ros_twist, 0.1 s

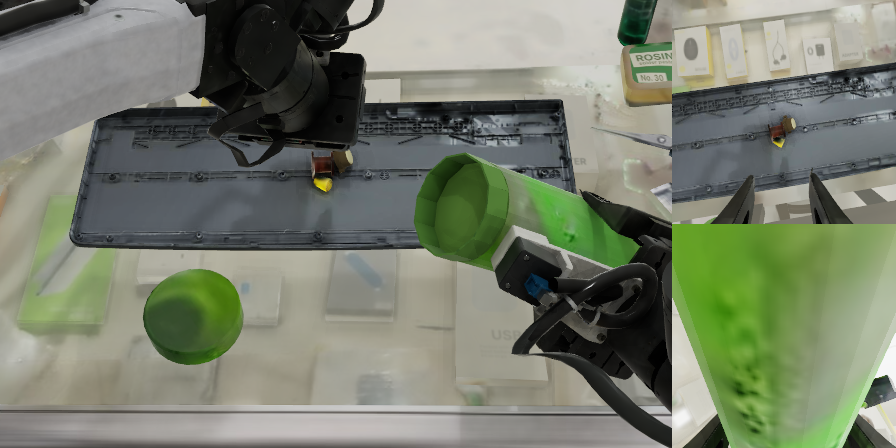R 281 -140 86, 86 40 -33, 50 -50 71, 72. L 383 54 115, 46 -10 -88, -15 -99 3, 37. Camera -110 -21 694, 56 7 -82, 3 -100 -7

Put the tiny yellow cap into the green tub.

right_twist: {linear: {x: 0.000, y: 0.000, z: 0.000}, angular: {x: 0.00, y: 0.00, z: 0.00}}
right_gripper: {position: 0.061}
left_twist: {linear: {x: 0.002, y: -0.013, z: -0.029}, angular: {x: -0.02, y: -0.06, z: 0.21}}
left_gripper: {position: 0.036}
